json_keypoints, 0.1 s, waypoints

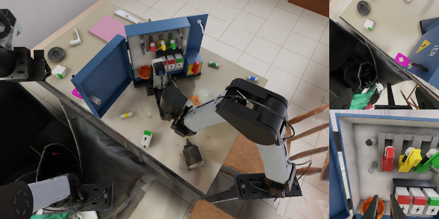R 394 47 150, 98 20 7, 19 -98 6, 19. L 266 359 304, 46 2 -89, 2 -100 -1, 92. Camera -60 53 693, 46 -5 -88, -6 -100 2
{"right": {"points": [276.8, 23.1, 141.1, 390.3, 65.8, 148.5, 397.8, 27.7, 150.7]}, "left": {"points": [209.8, 356.1, 410.1, 266.7, 302.4, 303.2, 264.4, 414.6, 304.5]}}

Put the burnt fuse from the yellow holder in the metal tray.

{"right": {"points": [272.5, 20.1, 162.7, 386.1, 61.4, 175.8, 393.4, 23.3, 175.7]}, "left": {"points": [209.7, 356.1, 410.4, 266.8, 302.4, 303.6, 264.5, 414.6, 304.9]}}
